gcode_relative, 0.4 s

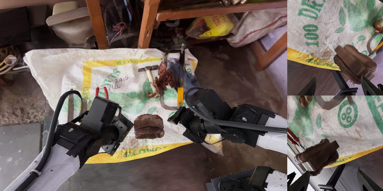R 238 -101 120, 32 40 -86, -61 -61 -51, 77. L 251 92 120, 24 -39 -89, 56 -69 45, 76. Camera 73 58 679, 49 -10 -87, -20 -98 0

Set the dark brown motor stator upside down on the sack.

T1 G91 G1 X15.9 Y0.0 Z5.0 A2.9 B14.9 C-5.5 S83.9
T2 G91 G1 X15.3 Y-1.6 Z4.4 A-1.8 B14.9 C5.0 S83.5
